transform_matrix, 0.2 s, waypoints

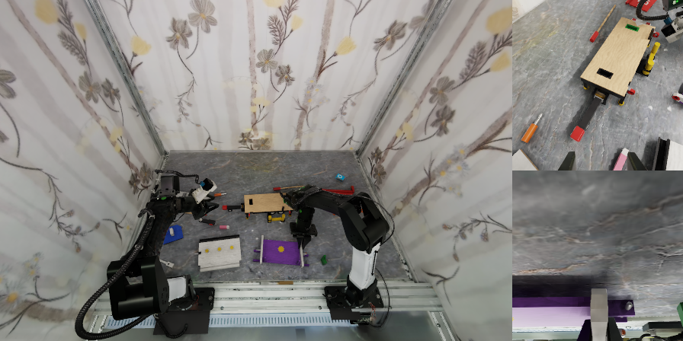R 182 -135 35, -50 4 -86, -9 -100 0, 11. L 304 218 177, 41 -70 -58, -86 -51 1, 37. Camera -127 63 893, 64 -2 -77, -1 -100 1
right matrix: 0.861 -0.088 -0.501 0.182 -0.076 -0.996 0.045 -0.135 -0.503 0.000 -0.864 0.035; gripper: 0.011
left matrix: 0.297 -0.862 0.411 0.304 -0.496 -0.507 -0.705 0.218 0.816 0.006 -0.578 0.177; gripper: 0.037

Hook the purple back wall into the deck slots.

right matrix: 0.861 -0.088 -0.501 0.182 -0.076 -0.996 0.045 -0.135 -0.503 -0.001 -0.864 0.035; gripper: 0.000
left gripper: 0.038
